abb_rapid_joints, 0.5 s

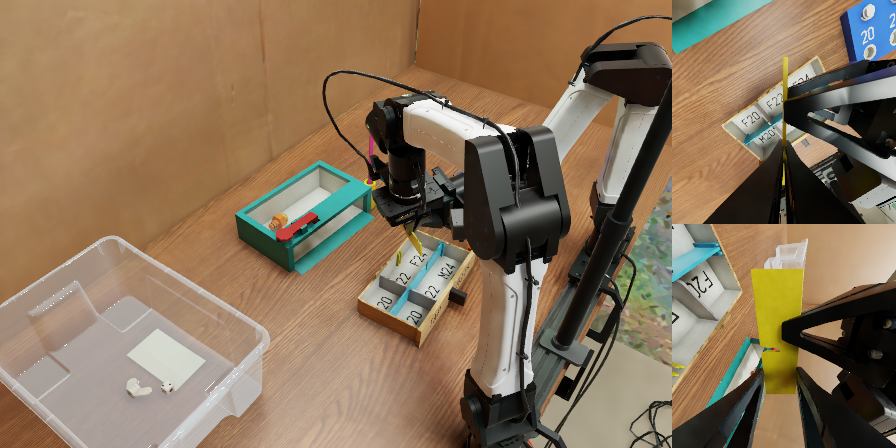R joints 26 95 23 59 -32 -102, 312 -1 145, 52 83 -19, 3 21 98, 33. L joints -33 102 87 -69 9 -3, 278 34 154, -2 -18 -98, -51 -84 16, 3. Camera -44 666 779, 46 -60 -66, -79 -61 0
T_ROB_R: MoveAbsJ [25.9,95.0,23.2,58.9,-31.7,-101.6], vmax, fine, tool0;
T_ROB_R: g_MoveTo 33.1;
T_ROB_L: MoveAbsJ [-33.4,102.4,87.1,-69.3,9.2,-3.0], vmax, fine, tool0;
T_ROB_L: g_MoveTo 2.8;

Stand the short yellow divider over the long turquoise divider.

T_ROB_R: g_MoveTo 55.4;
T_ROB_L: MoveAbsJ [-33.3,102.5,87.2,-69.5,9.2,-2.4], vmax, fine, tool0;
T_ROB_L: g_MoveTo 0.0;
